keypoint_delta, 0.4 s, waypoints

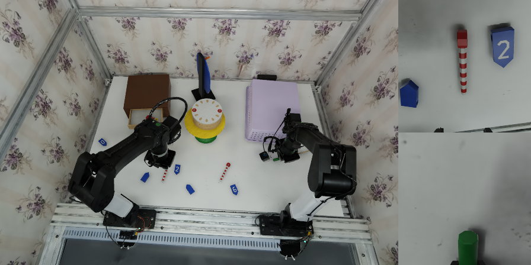R 356 930 409, 2 100 1, -26 -1 97, 11. L -155 856 341, -4 99 -11, 96 1 -29, 28. Camera 950, -1 86 50, 100 1 0

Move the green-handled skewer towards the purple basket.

R499505497497501505499501491 L500500500496500501504500499
